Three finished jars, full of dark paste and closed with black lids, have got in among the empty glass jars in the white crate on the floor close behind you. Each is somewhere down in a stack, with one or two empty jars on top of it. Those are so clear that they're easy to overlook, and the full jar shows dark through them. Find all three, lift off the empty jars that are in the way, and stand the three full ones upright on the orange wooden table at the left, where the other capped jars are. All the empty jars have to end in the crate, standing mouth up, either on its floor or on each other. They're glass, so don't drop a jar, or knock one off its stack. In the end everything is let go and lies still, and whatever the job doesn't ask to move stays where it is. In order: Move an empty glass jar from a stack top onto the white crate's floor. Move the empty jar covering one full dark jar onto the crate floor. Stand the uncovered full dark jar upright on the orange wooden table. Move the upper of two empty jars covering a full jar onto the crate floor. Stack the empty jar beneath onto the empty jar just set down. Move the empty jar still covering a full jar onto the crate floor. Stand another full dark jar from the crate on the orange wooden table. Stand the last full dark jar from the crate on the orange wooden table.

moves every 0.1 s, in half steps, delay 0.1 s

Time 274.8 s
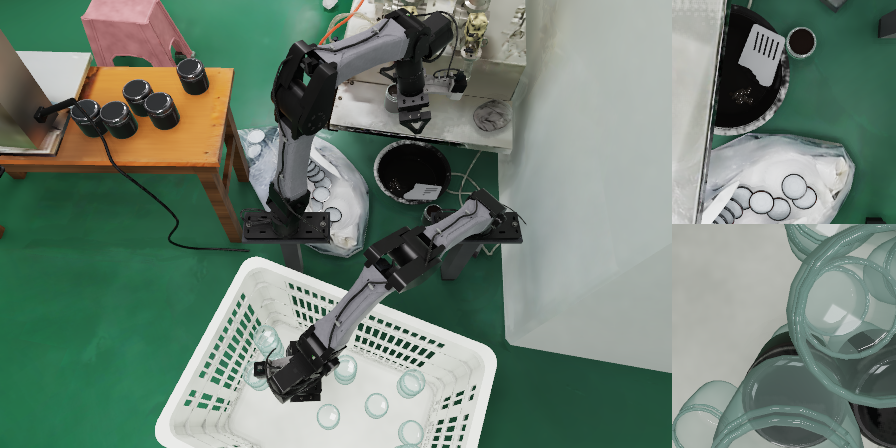C563 R474779293475597499496500600083 L545706426526597499498499400091

R496508499500500502490
R494504497500500502490
R492502497500500502490
R494502497500500502495
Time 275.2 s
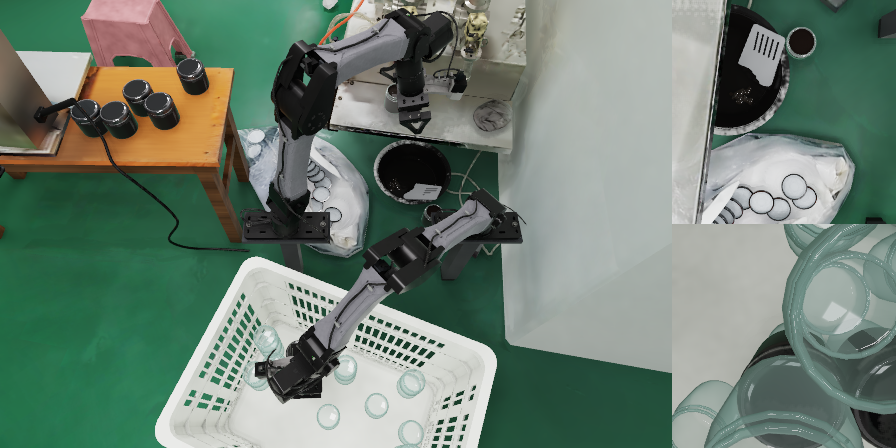C563 R475781293476597499496500600069 L545706426526597499498499400091

R496504499
hold
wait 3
R498502502500500500495
R498502502500500500495
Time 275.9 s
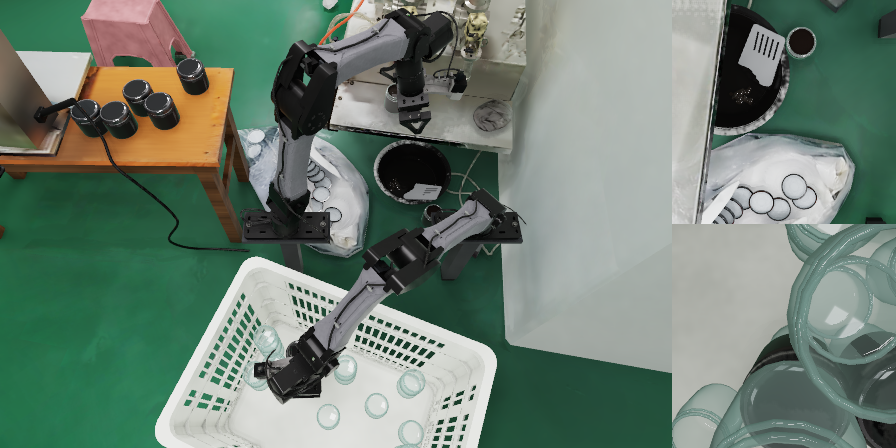C563 R474781293475597498496501600065 L545706426526597499498499400091

R498502500500500500490
R496500499500500502490
R498502502500500500490
R498502502500500500495
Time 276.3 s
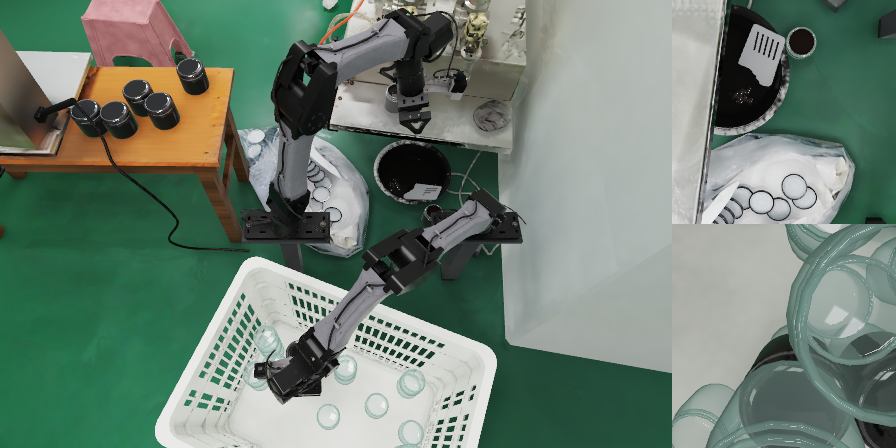C563 R474782293475597498495500600060 L545706426526597499498499400091

R504470490500500502495
R508440479497498504495
R520422469495496505505
R527406460495496505500
R549400427490478508500
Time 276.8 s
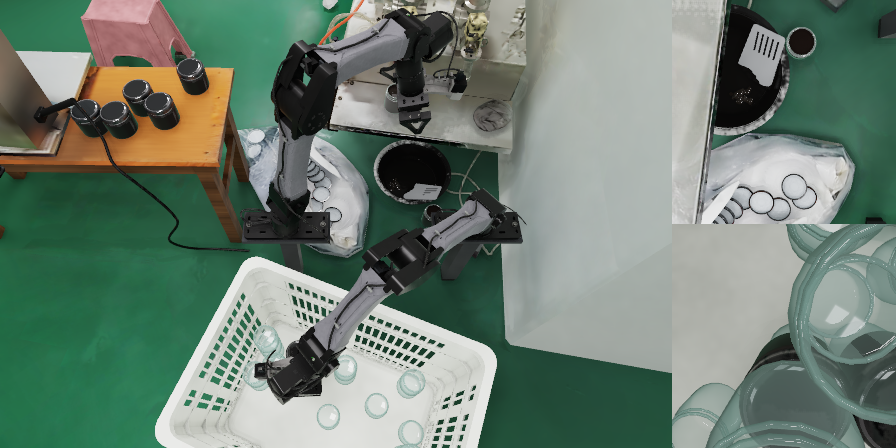C563 R475781292476597499495500600060 L545706426526597499498499400091

R566398398488462512500
R605454388493440507500
R628510382498424502500
R630546382498414500500
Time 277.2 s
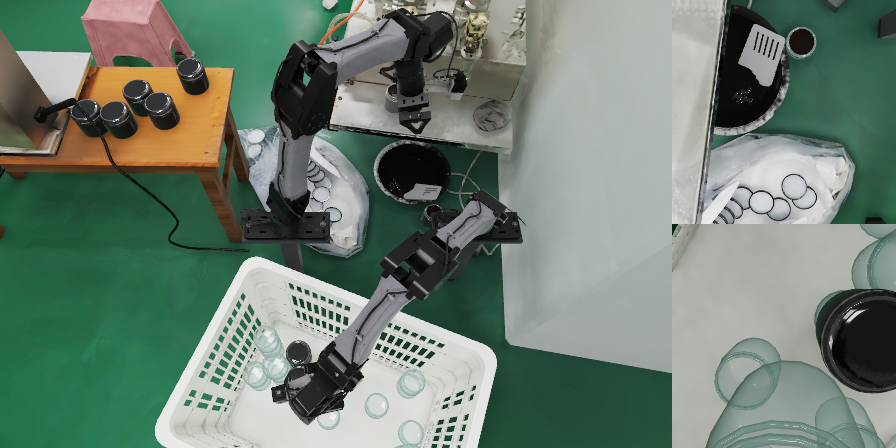C563 R488777281476597493475500597060 L545706426526597499498499400091

R621560385498410502500
R595592395498412502500
R579614408500414502500
R545614425497434504500
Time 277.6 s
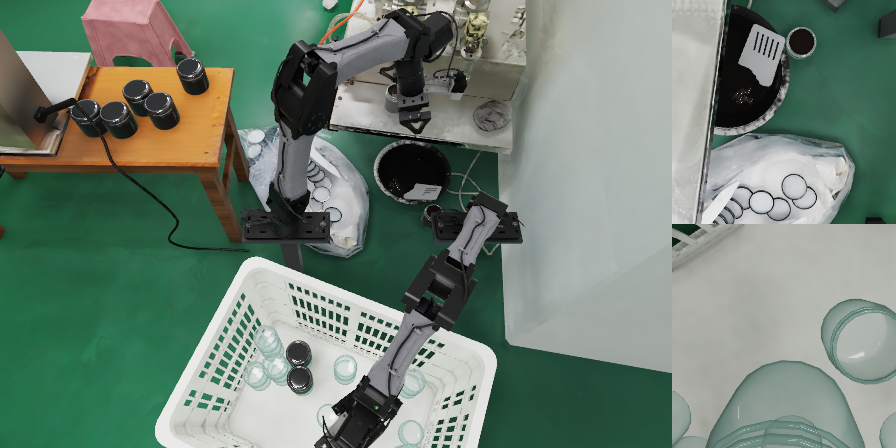C563 R506789264482597485436500577060 L545706426526597499498499400091

R523596437495450503500
R504566454493470505500
R492544466491484505500
R494520477491492503500
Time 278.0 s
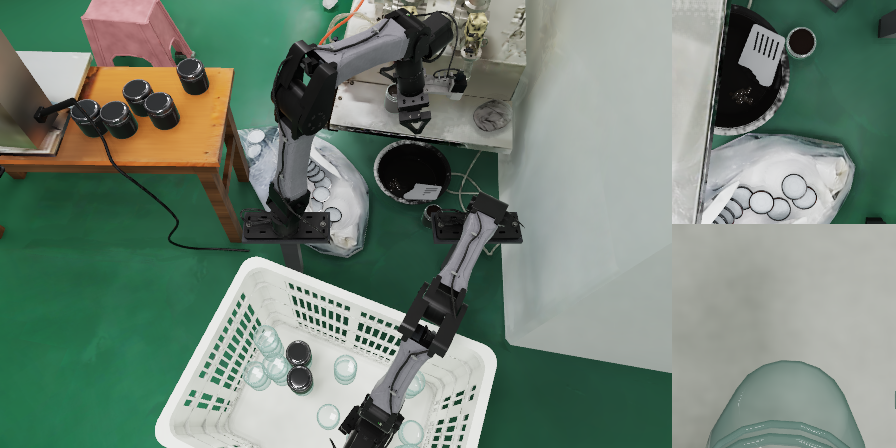C563 R510809259486598483420499560060 L545706426526597499498499400091

R494508479491496503500
R496496477492496501500
R496490475492498501500
R498488477492498501500
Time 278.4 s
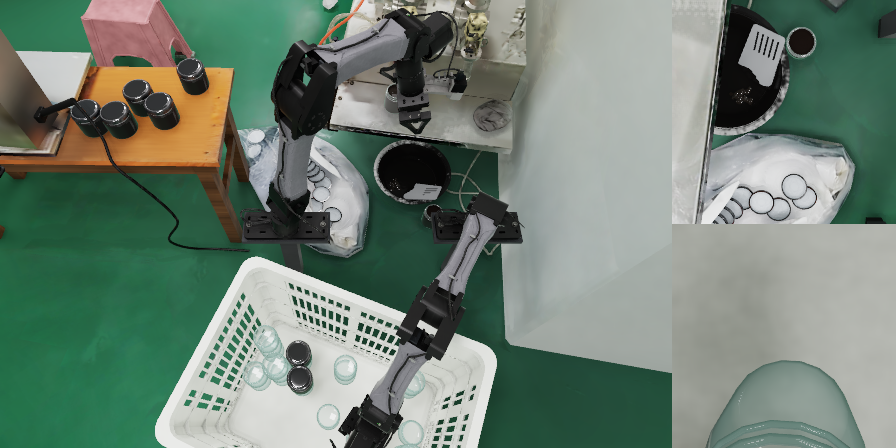C563 R510813259486597482419499558060 L545706426526597499498499400091

R499490482494498501500
R501492484
R501490484
R501490484
R501490484
R501488484
R499490484
R498490486
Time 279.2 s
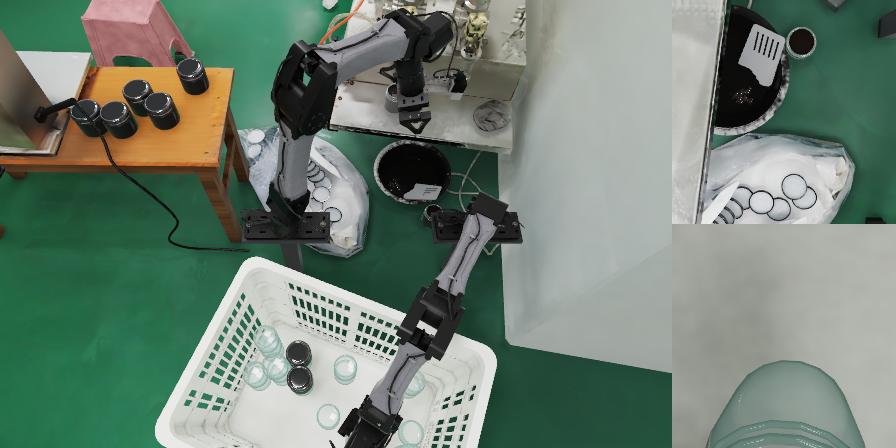C563 R510813258486597481419499558060 L545706426526597499498499400091

R498490489
R501496496
hold
hold
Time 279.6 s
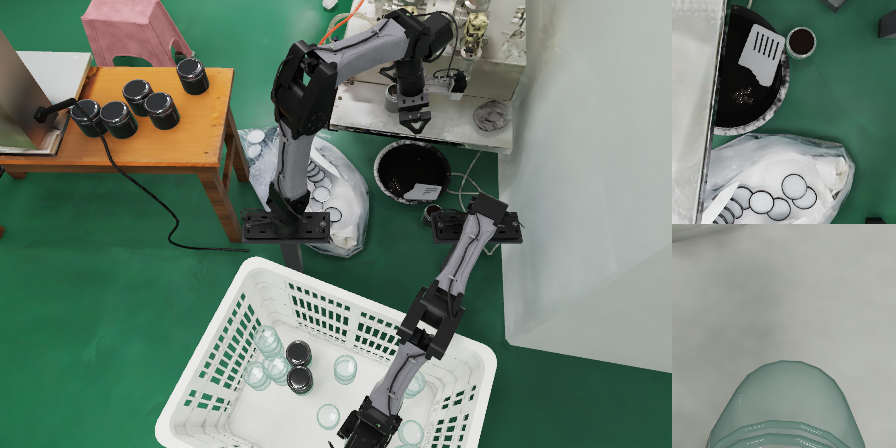C563 R509812257485597479418500558060 L545706426526597499498499400091

R500500500
R500502500
R500504500500500500527
R500504500500500500527
R500506500500500500516
R502506502
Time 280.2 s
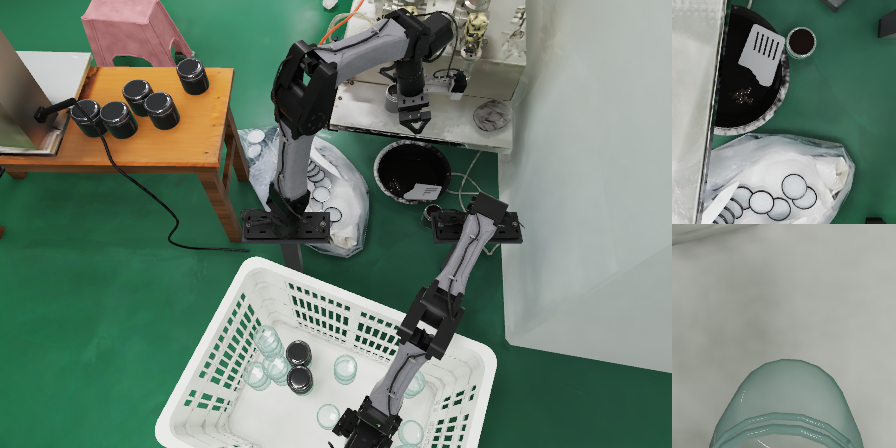C563 R509812256485597479418500558086 L545706426526597499498499400091

R502508502
R501510504
R495476491498500502500
R489444482493500505500
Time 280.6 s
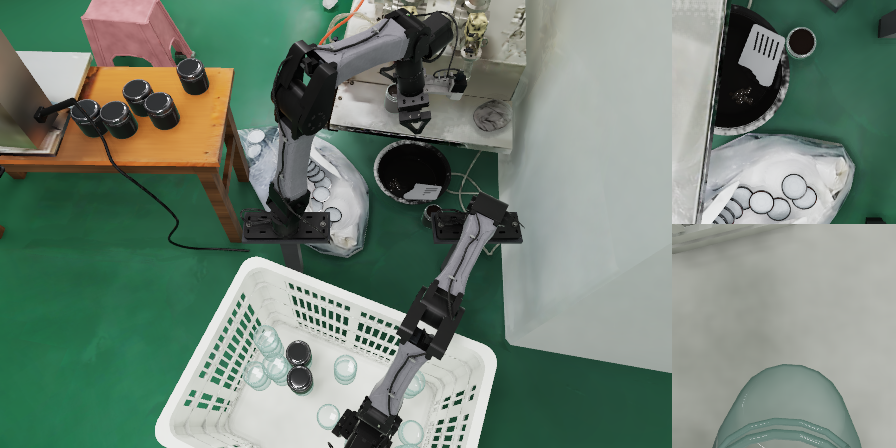C563 R509812256485596478418500558086 L545706426526597499498499400091

R499428494496500501500
R509410506498500498500
R500392522505486495500
R487384538512470492500
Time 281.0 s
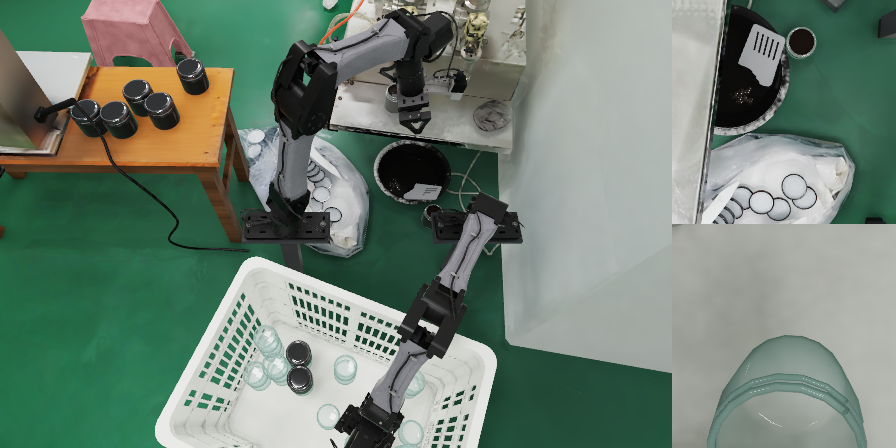C563 R511808258487597480418501557086 L545706426526597499498499400091

R472390556524442490500
R461402583535422488500
R461436611549406486500
R470458627557394486500
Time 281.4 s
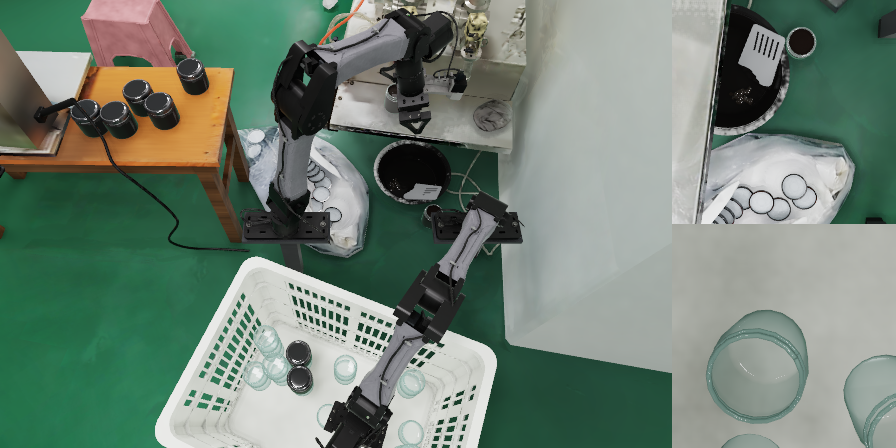C563 R504795263493598484406498534086 L545706426526597499498499400091

R473460623561388490500
R476470628566384495500
R463444619566388505500
R441408606562392517500
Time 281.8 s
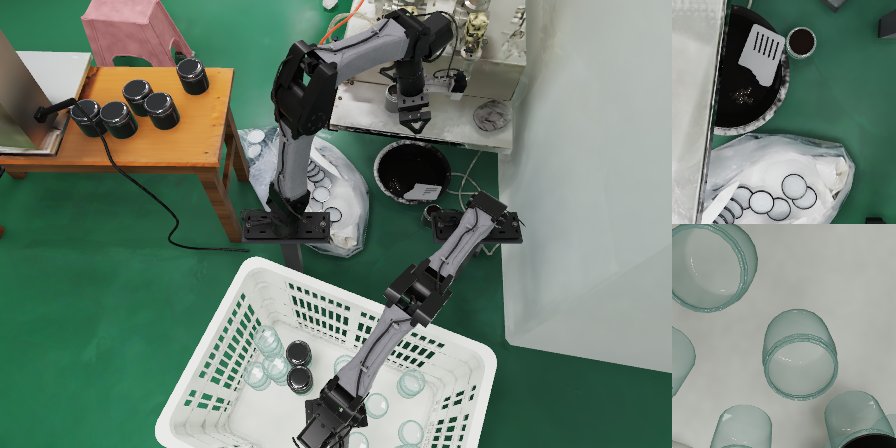C563 R494785271493600498402493483086 L545706426526597499498499400091

R428402589557402522500
R420394576550412527500
R423394556540426527500
R433404547532440524500
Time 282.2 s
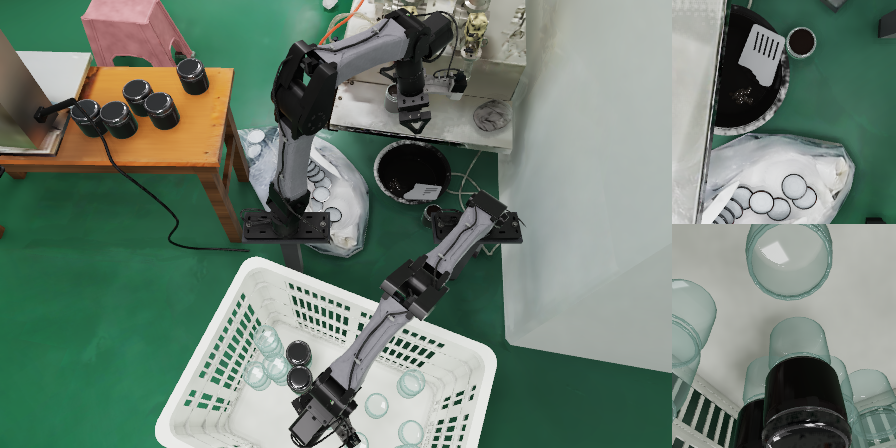C563 R486779282481597515421494439086 L545706426526597499498499400091

R458470542526458513500
R480532543524474502500
R493546539520486499500
R500548536519492497500
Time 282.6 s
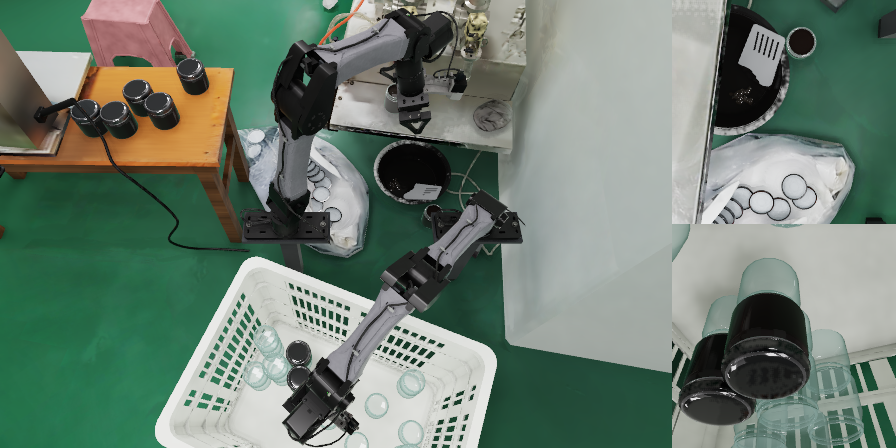C563 R479774284471594516437494423086 L545706426526597499498499400091

R504542537517496497500
R504530535515500496500
R500516533513500498500
R500514533513502498500
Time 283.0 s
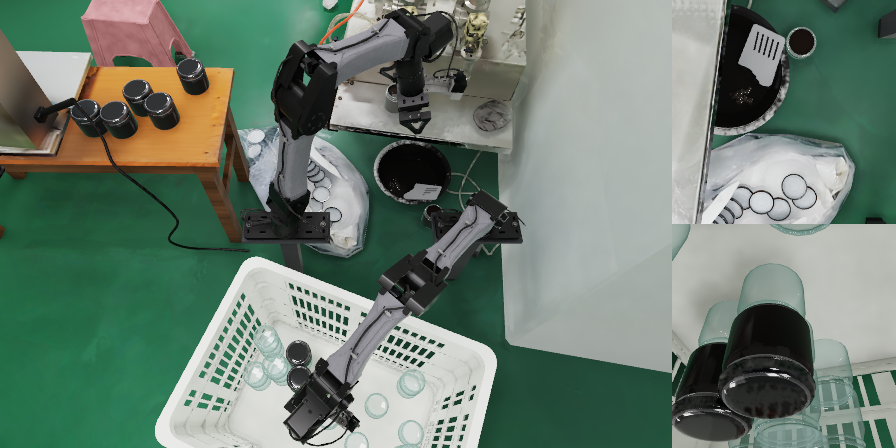C563 R480778284471594517439496421086 L545706426526597499498499400091

R500514533513502498500
R502514535513502498500
R503514531513502498500
R506512525511502498500
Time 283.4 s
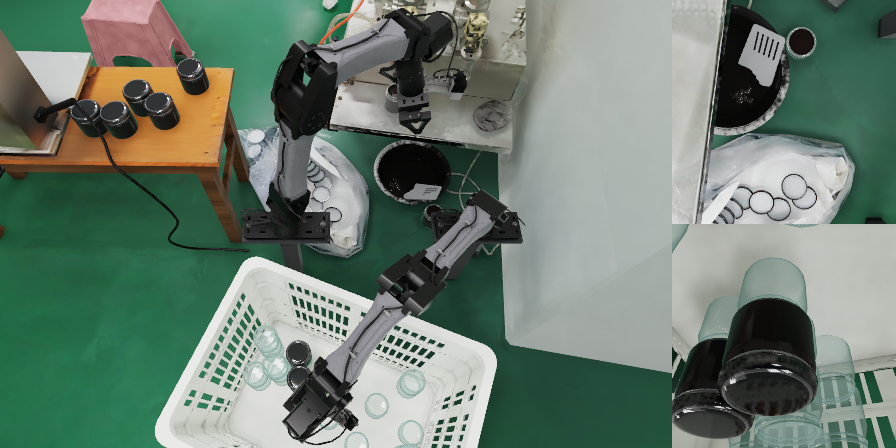C563 R479778286470594519439496421086 L545706426526597499498499400091

R511512518509500497500
R512508512507500495500
R511504508
R508500503
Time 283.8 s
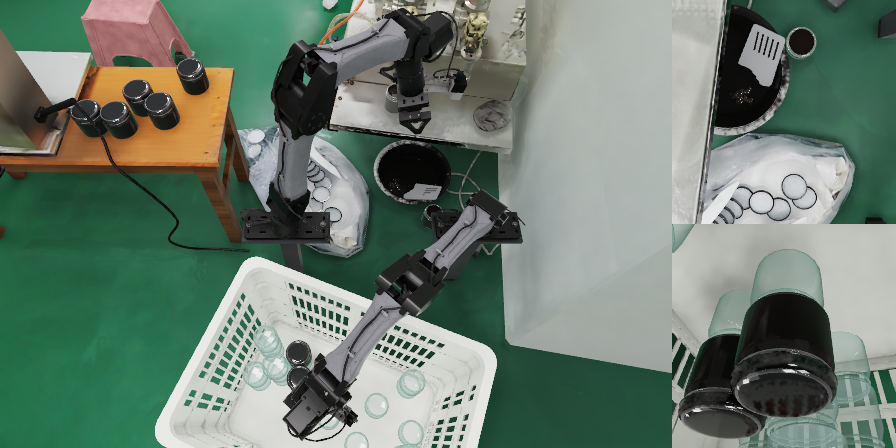C563 R479780288471593522439500421086 L545706426526597499498499400091

R502496498
R501494496
R499494496
R497494493
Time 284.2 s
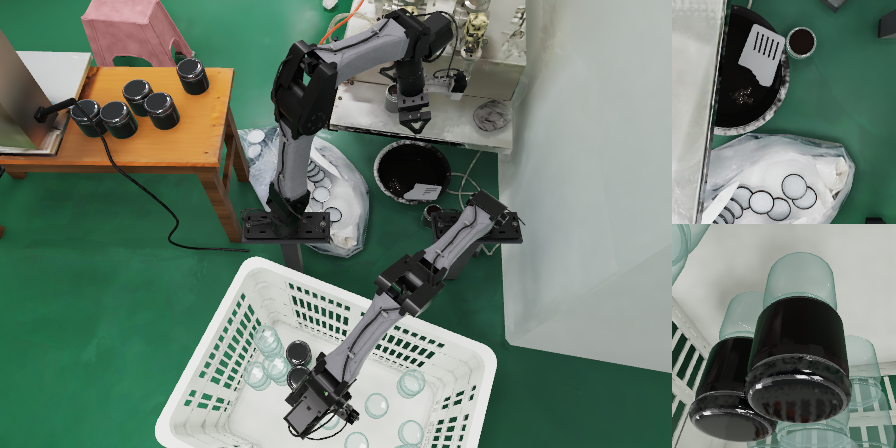C563 R480781289472593524439502421086 L545706426526597499498499400091

R497494493
R497494493
R499498496
hold
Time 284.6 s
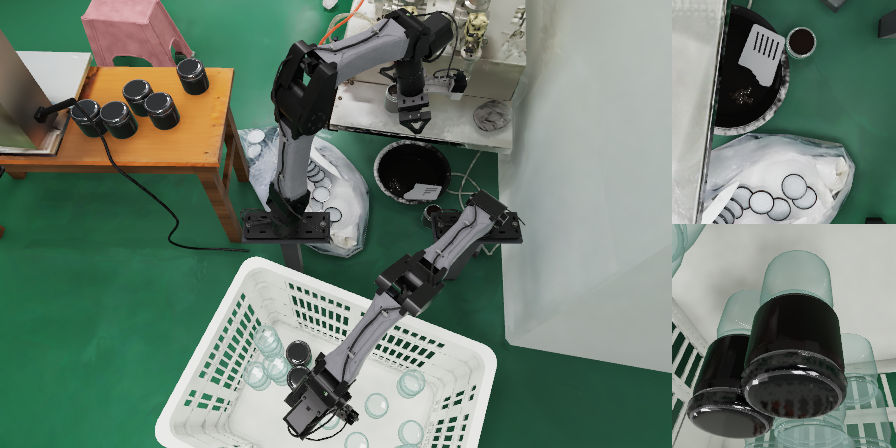C563 R479780289472593523439501421086 L545706426526597499498499400091

hold
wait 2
R498510500
R494516501498500502500
R491528507
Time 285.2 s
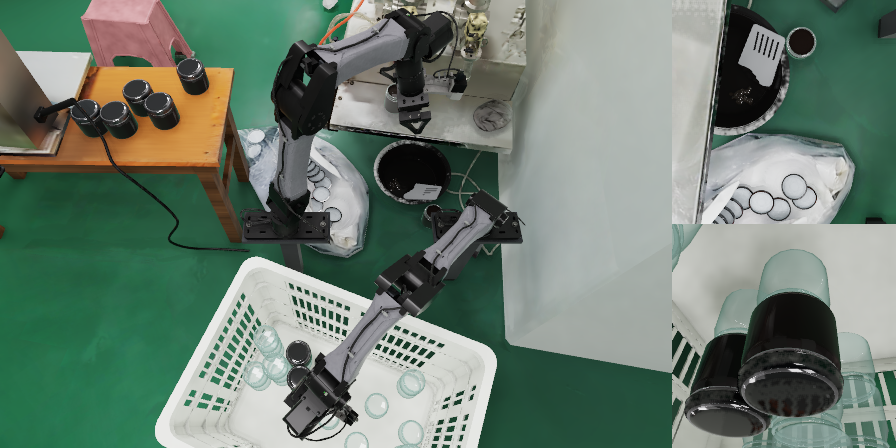C563 R479780289472593523439501421086 L545706426526597499498499400091

R486534510
R482542513
R481548515
R480540511
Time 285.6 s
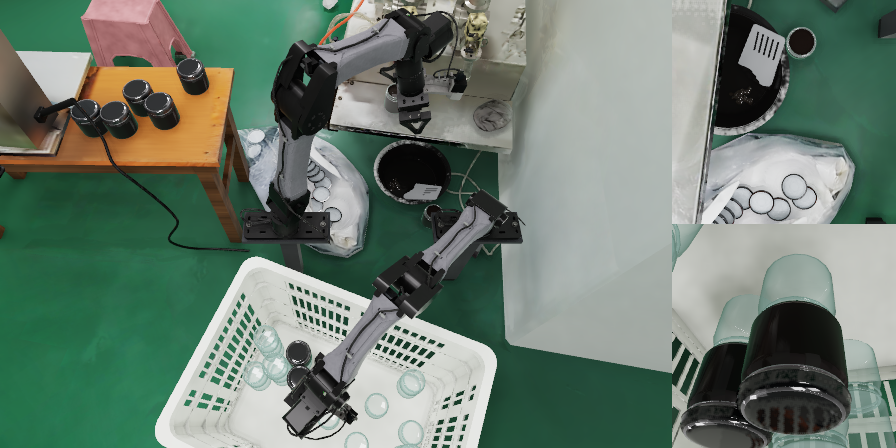C563 R479784290472593524439502421086 L545706426526597499498499400091

R481528503
R482514497495500503500
R481506493493500505500
R481502493493500505500
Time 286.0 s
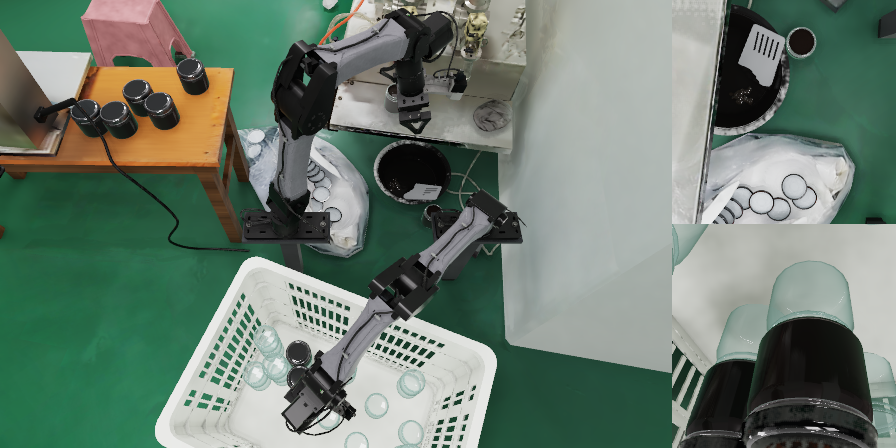C563 R478789292473593525439503421086 L545706426526597499498499400091

R485502495495500503500
R485502495495500503500
R485502495495500503500
R490502500
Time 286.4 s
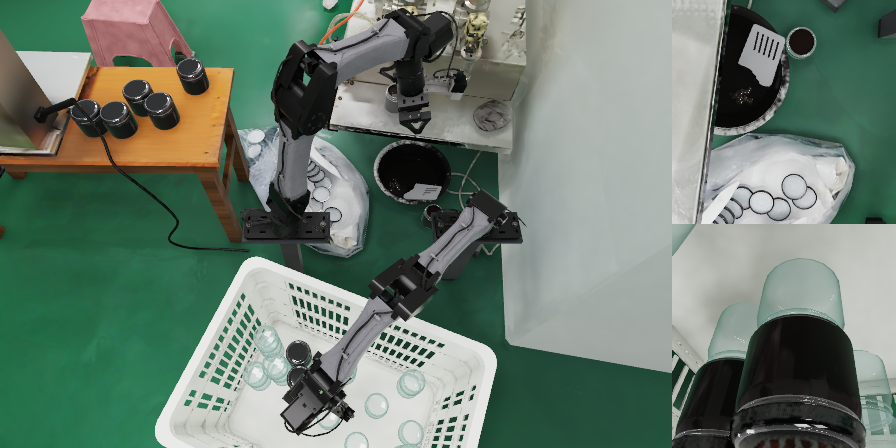C563 R477789291473593524439502421086 L545706426526597499498499400091

R492504499
R496504497
R501504496
R504504499
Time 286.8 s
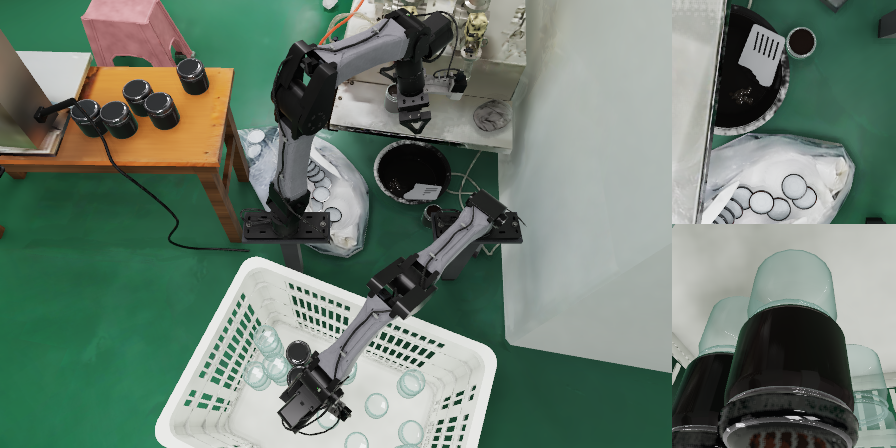C563 R476789291471593523438500421086 L545706426526597499498499400091

R504504499
R504502499
R504502501
R504502501
R504502501
R504502501
R504502501
R502510502
R497518504
R495526507
R489528506
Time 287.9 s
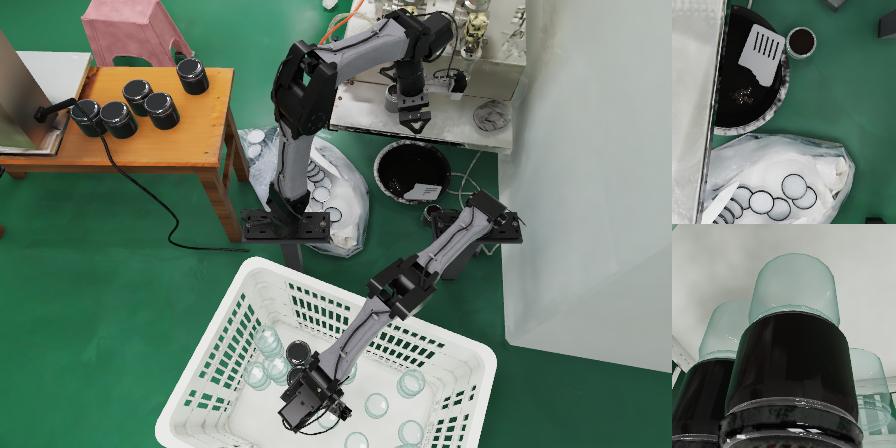C563 R476791292472593524439502421086 L545706426526597499498499400091

R482518501
R476508498495500505500
R474498496495500505495
R478496496495500505495
